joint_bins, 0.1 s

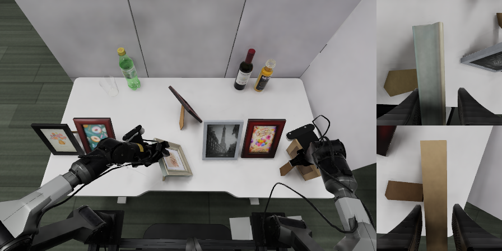R joints -8 68 -44 -23 55 -19, 231 -407 177, 27 -31 -91, 32 -86 39, 27. L joints -36 73 -44 -20 39 -45, 218 98 167, 22 -45 -87, 35 -79 50, 33. Camera 3 -5 848, 44 2 -90, 3 -100 -1

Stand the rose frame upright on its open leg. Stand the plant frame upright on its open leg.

128 128 128 128 128 129 60 128 128 128 128 128 128 73
